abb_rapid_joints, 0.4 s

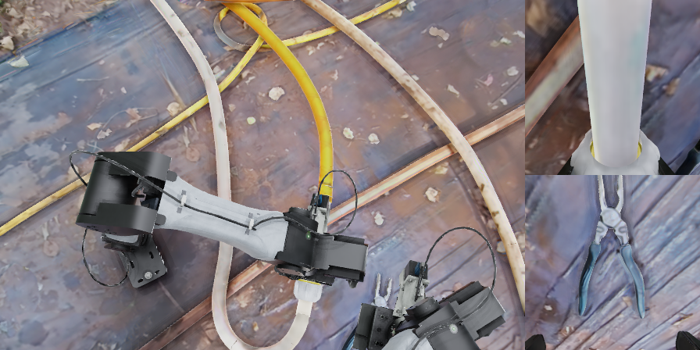R joints 2 103 88 -76 0 -46, 328 -182 137, -2 0 -100, 74 -67 -1, 89. L joints -38 101 67 -45 -2 -88, 281 -18 62, 18 -9 -98, 75 -63 19, 46. Camera 150 -75 1003, 13 25 -96, 89 -45 0
T_ROB_R: MoveAbsJ [2.1,103.2,87.8,-75.6,0.0,-45.6], vmax, fine, tool0;
T_ROB_R: g_MoveTo 89.3;
T_ROB_L: MoveAbsJ [-38.3,101.0,66.7,-44.6,-2.4,-88.3], vmax, fine, tool0;
T_ROB_L: g_MoveTo 45.7;

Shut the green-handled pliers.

T_ROB_R: g_MoveTo 89.8;
T_ROB_L: MoveAbsJ [-39.2,104.0,64.3,-42.5,-5.5,-89.2], vmax, fine, tool0;
T_ROB_L: g_MoveTo 0.4;
